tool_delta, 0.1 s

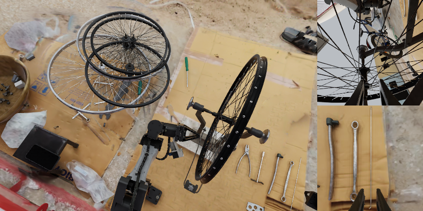R 711 935 -41, 20 89 41, 89 1 -46, 20. L 160 725 191, 98 -3 -20, 12 89 44, 26. Camera 1040, 0 91 41, 100 0 0

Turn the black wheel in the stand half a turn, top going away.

R499500503500500500501 L504492503500501506501
